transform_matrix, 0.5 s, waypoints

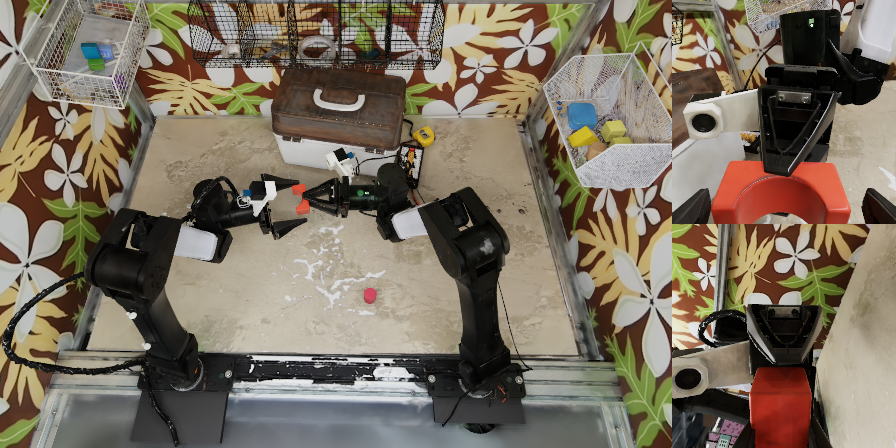R 346 54 172, -6 100 4, 22 6 -97, 29. L 339 76 169, 25 -97 -2, -95 -24 -21, 84. Camera -134 -34 925, 48 3 -87, 2 -100 -2
right matrix: 0.974 0.220 -0.060 0.346 0.049 0.056 0.997 0.054 0.223 -0.974 0.044 0.172; gripper: 0.029
left matrix: -0.198 -0.949 0.247 0.339 -0.068 -0.238 -0.969 0.076 0.978 -0.208 -0.017 0.169; gripper: 0.084

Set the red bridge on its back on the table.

right matrix: 0.973 0.220 -0.063 0.346 0.052 0.057 0.997 0.054 0.223 -0.974 0.044 0.172; gripper: 0.000
left matrix: -0.211 -0.943 0.256 0.340 -0.071 -0.247 -0.966 0.077 0.975 -0.222 -0.015 0.170; gripper: 0.042
